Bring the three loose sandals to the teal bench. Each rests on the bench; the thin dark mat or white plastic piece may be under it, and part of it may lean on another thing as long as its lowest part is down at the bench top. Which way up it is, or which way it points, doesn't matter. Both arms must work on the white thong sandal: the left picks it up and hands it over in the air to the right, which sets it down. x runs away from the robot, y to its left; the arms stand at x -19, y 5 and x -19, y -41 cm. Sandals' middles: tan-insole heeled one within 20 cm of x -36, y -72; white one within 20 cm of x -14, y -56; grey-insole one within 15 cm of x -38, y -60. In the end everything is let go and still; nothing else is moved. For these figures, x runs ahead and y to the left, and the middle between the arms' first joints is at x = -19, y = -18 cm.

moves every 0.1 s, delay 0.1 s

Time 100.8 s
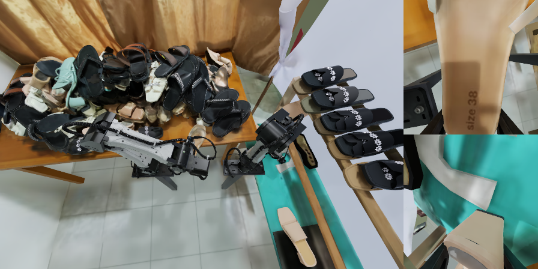C563 R600712340545585528426552458053 L482681304506595530599499484054

L497498502
hold
hold
R501499501 L502500501
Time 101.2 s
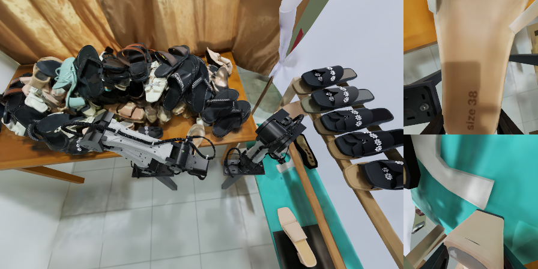C563 R600712340543586528426552457053 L481680305504595530599500485054

R502499501 L502500501
R502499501 L502500501
R501499501 L502500501
R501499501
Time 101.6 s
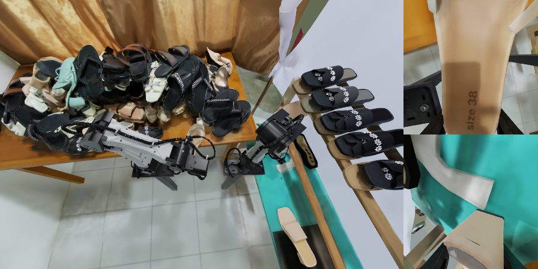C563 R600712340543586528426552457052 L481680305504595531599500485054

R502499501
R502499501
R501499501
R496501488497512502490 L491499495499504501490
R490504475493523504490 L480499492499507503490
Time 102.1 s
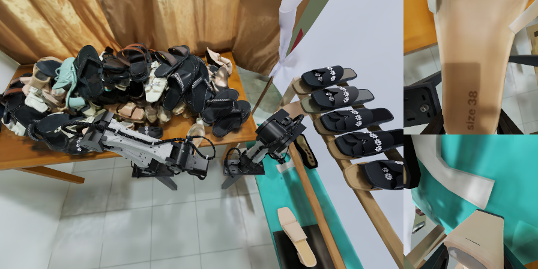C563 R600712340544585528426552458052 L481680305505595531599500484054

R489499465488528501490 L471496486497520505490
R489496457483528497490 L462497485497531509490
R487491460479518495490 L464496489496538510490
R485486465477508495490 L470494492495542510490
